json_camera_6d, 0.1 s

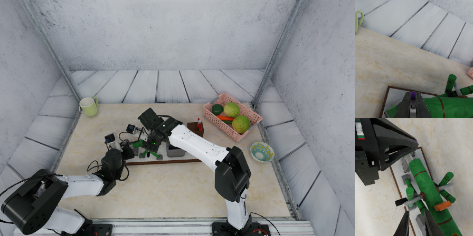R -132 110 820, -42 30 85, 29 -85 44, 20. L -245 114 880, 4 -59 80, 93 -27 -24, 9. Camera 881, 0 -65 -76
{"right": {"position": [-0.132, 0.110, 0.820], "rotation": [-0.860, -0.432, -0.272, 0.287, -0.849, 0.443], "gripper": 0.020}, "left": {"position": [-0.245, 0.114, 0.880], "rotation": [-0.364, -0.757, -0.543, 0.931, -0.273, -0.243], "gripper": 0.009}}

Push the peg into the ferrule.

{"right": {"position": [-0.132, 0.110, 0.820], "rotation": [-0.860, -0.432, -0.271, 0.287, -0.850, 0.442], "gripper": 0.020}, "left": {"position": [-0.242, 0.121, 0.887], "rotation": [-0.363, -0.762, -0.537, 0.931, -0.272, -0.244], "gripper": 0.000}}
